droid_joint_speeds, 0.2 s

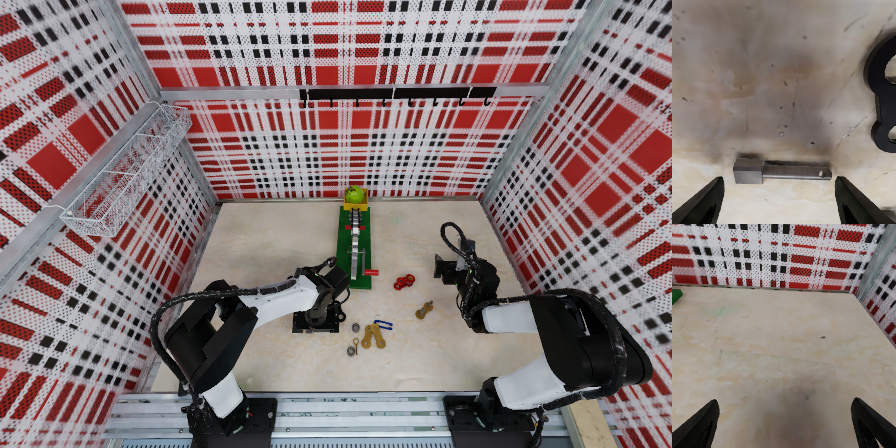R joints 1 93 21 52 6 -3, 394 -314 99, 94 -8 -34, -6 -100 7, 93. L joints -43 101 58 -49 -1 -44, 205 116 25, -3 5 -100, 0 -100 -5, 78. Camera -50 52 806, 64 0 -77, -1 -100 -1

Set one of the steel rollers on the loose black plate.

[0.00, 0.00, 0.00, 0.00, 0.00, 0.00, 0.00, -0.17, -0.10, 0.39, -0.44, 0.01, 0.25, 0.16]
